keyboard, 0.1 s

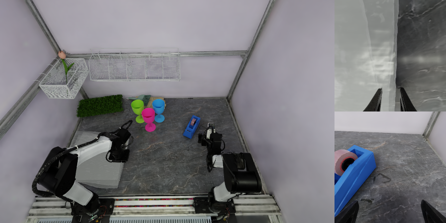R 258 820 497, 9 41 91, 100 -7 -7, 91. L -267 867 339, 0 100 0, 100 0 -6, 26. Camera 887, 0 77 64, 100 0 0

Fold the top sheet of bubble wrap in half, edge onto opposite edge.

L> d1 x26
